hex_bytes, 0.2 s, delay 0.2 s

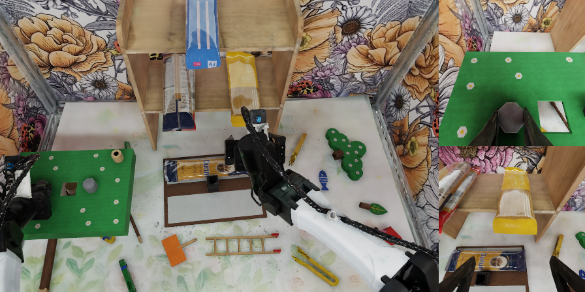R 83 683 447, -8 45 89, 100 1 9, 93. L -419 723 329, -4 61 79, 100 0 5, 28. Camera 926, 1 85 53, 100 -1 0

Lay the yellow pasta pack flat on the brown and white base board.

8078017F4800800800000800800800800800800FFF
